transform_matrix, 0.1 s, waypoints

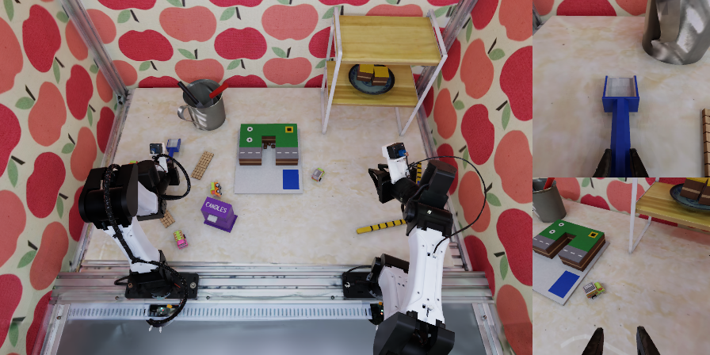R 260 -288 215, 80 37 -47, 41 -91 0, 27. L 397 340 41, 90 -1 -44, 0 -100 2, 16. Camera -177 -2 968, 48 1 -87, 0 -100 -1
right matrix: 0.431 0.413 0.802 0.260 0.193 -0.911 0.365 -0.288 0.881 -0.002 -0.472 0.215; gripper: 0.027
left matrix: 0.435 -0.003 0.900 0.397 0.013 -1.000 -0.009 0.340 0.900 0.016 -0.435 0.041; gripper: 0.016

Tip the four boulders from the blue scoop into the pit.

right matrix: 0.436 0.411 0.801 0.260 0.187 -0.912 0.366 -0.287 0.880 -0.010 -0.474 0.215; gripper: 0.028
left matrix: 0.324 -0.029 0.946 0.420 -0.011 -1.000 -0.027 0.348 0.946 -0.001 -0.324 0.053; gripper: 0.000
